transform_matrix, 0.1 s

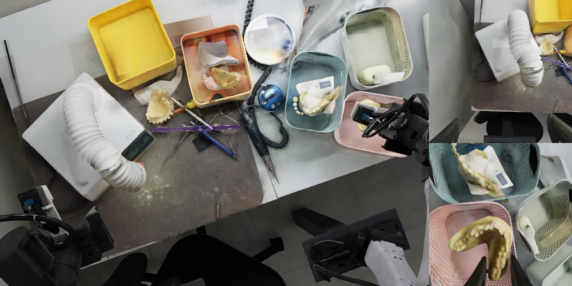R 264 -338 134, 50 9 -86, 73 -59 35, 24. L 268 274 306, 47 -1 -88, 3 -100 2, 92. Camera 270 16 1163, 5 -2 -100, -34 -94 0
right matrix: 0.478 0.726 0.495 0.264 0.801 -0.591 0.094 -0.338 0.361 0.352 -0.864 0.134; gripper: 0.024
left matrix: 0.880 0.028 0.474 0.268 0.035 -0.999 -0.007 0.274 0.474 0.023 -0.880 0.306; gripper: 0.092

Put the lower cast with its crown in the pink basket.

right matrix: 0.483 0.732 0.481 0.268 0.790 -0.601 0.122 -0.337 0.379 0.321 -0.868 0.127; gripper: 0.018
left matrix: 0.880 0.028 0.475 0.268 0.035 -0.999 -0.008 0.274 0.474 0.024 -0.880 0.306
